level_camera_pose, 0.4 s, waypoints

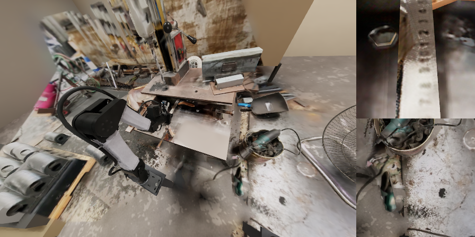R 420 249 49, 20 89 41, 91 -1 -42, 92. L -175 535 473, 33 58 75, 91 0 -41, 25. Camera 549, -16 77 62, 98 21 0
R605562262520589541591499458092 L456634368533558575591500459025

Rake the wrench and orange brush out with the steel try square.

L450633358543559569585500447020
